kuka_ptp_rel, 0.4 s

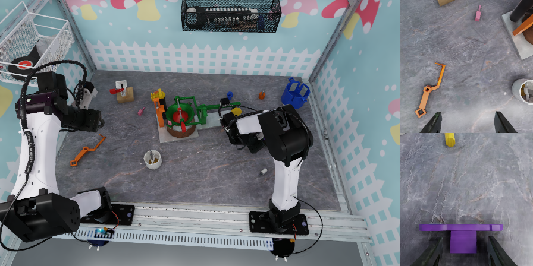R joints 27 114 59 -38 54 96, 334 -286 15, 33 -73 -59, -92 -40 -2, 46. L joints 16 61 70 -71 12 21, 238 336 228, 48 -7 -87, -13 -99 1, 53. Camera -198 -32 845, 56 2 -83, 5 -100 1

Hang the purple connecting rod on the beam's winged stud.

R: PTP_REL {A1 -0.06, A2 0.00, A3 0.00, A4 0.04, A5 0.03, A6 0.00}
R: GRIP(0.0)
L: GRIP(53.7)
